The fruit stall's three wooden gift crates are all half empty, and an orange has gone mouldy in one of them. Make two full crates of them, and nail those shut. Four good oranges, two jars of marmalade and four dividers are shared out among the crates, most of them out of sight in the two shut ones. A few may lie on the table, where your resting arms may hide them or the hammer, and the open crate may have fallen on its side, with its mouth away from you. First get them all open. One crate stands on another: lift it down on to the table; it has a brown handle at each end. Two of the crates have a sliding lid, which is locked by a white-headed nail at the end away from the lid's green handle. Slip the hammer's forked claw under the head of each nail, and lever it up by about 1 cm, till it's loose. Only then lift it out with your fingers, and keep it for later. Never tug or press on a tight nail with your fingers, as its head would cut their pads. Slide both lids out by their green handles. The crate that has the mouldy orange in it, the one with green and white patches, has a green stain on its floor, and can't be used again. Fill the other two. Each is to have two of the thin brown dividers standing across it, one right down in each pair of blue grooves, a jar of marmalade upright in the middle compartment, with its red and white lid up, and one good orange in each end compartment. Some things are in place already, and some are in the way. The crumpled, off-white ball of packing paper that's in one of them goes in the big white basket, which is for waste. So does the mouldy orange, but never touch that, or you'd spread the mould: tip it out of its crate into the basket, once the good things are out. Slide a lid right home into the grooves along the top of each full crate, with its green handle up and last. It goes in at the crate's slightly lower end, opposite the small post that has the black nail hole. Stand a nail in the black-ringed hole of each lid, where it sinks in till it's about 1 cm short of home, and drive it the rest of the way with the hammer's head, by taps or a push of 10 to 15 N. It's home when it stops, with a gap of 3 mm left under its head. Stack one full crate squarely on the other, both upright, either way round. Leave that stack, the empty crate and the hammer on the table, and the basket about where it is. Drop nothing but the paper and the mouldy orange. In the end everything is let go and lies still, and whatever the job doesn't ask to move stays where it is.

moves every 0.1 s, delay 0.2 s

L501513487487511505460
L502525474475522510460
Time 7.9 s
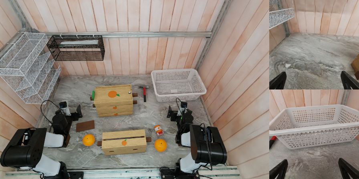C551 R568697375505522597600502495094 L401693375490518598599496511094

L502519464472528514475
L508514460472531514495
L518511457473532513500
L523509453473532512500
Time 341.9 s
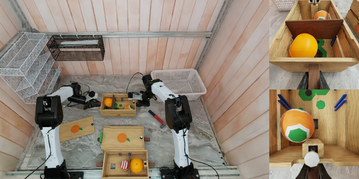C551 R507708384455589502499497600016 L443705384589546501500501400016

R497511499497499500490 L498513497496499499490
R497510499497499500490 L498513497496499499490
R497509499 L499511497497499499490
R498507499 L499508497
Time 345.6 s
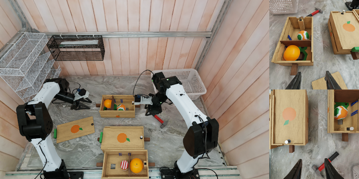C551 R518674345454588495497504600041 L436678362582557497498497400041

R514547471509503498500 L514488442503497508500
R511552482508502498500 L514505448504497507500
R509552491508502498500 L513518454506497507500
R506540502509502498500 L510535464505497506500
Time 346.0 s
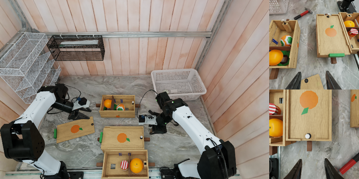C551 R523691326455589493497506600041 L442674341578563496498497400041

R504530507509502498500 L508544473506497505500
R502516512509502499500 L505546487506496504500
R503510511508502499500 L504544496508496503500
R503504510507502498500 L503538503508497502500
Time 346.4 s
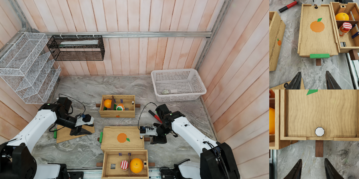C551 R524704323456589493497506600041 L445688326574567495498495400041

R504502509506502498500 L503535505508497502500
R504500508505502498500 L503528506507498501500
R505500507505502497500 L502523505506498501500
R505499506504502497500 L502516505505498500500
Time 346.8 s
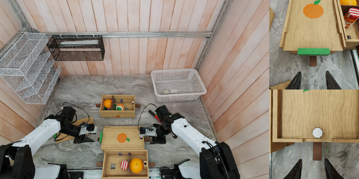C551 R524705324455589495497504600041 L445702324572569497500496400041

R505499506504502497500 L502512504504499500500
R505499505504502498500 L502506504503499500500
R503499504503501499500 L502503504
R502499503 L501501503
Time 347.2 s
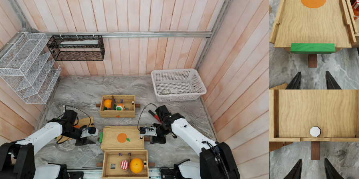C551 R525705325456590498498502600041 L445706324572570499501497400041

L501500502
hold
hold
hold
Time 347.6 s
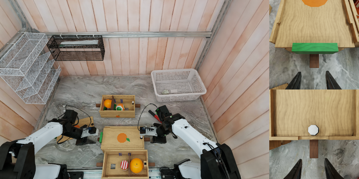C551 R525705325457590499498500600041 L445706325572570500501498400041

hold
hold
hold
hold
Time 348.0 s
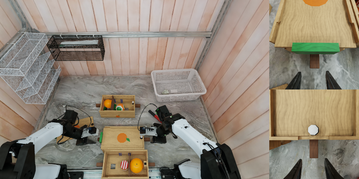C551 R525705325457590499498500600041 L446707325572570500502498400041

hold
hold
hold
hold
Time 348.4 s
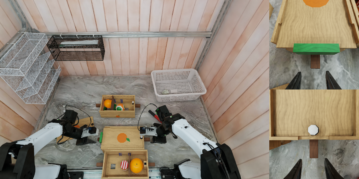C551 R525705325457590499498500600041 L446706325572570501502499400041

R496501501501501500500 L505501501500499500500
R492504503501502501500 L509502502501499499500
R490507503 L513503502
R490510501 L512503504
R493511499 L510502505
R494510499 L508502506
